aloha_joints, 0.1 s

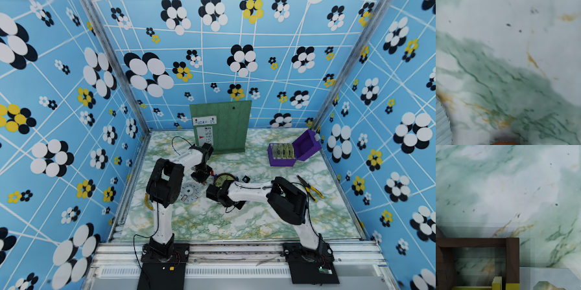R joints 63 122 83 -60 35 106, 248 -34 24, 45 -38 -81, -65 -76 0, 15. L joints -22 116 81 -55 0 -73, 342 162 21, -1 1 -100, 77 -64 -2, 19. Camera -129 66 893, 64 1 -77, 0 -100 -2
[-0.389, 2.023, 1.422, -0.968, -0.005, -1.280, 0.20, 1.098, 2.132, 1.447, -1.047, 0.615, 1.845, 0.16]

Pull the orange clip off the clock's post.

[-0.383, 2.016, 1.406, -0.925, 0.000, -1.257, 0.00, 1.098, 2.132, 1.447, -1.047, 0.615, 1.846, 0.00]
